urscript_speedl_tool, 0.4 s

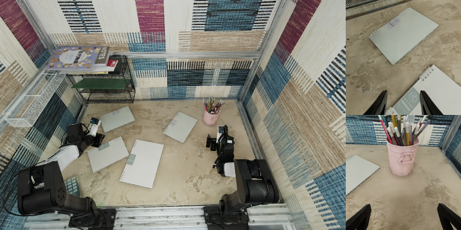R 249 805 496, 4 35 94, 100 -5 -2, 95. L -419 797 497, 10 68 72, 97 10 -23, 46. Camera 905, 0 78 63, 100 0 0

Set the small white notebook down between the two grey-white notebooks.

speedl(in_tool([0.000, 0.000, 0.000, 0.00, 0.00, 0.00]), a=5) # right
rq_move(0) # right
speedl(in_tool([-0.033, -0.052, -0.025, -0.32, -0.38, 0.43]), a=5) # left
rq_move(190) # left
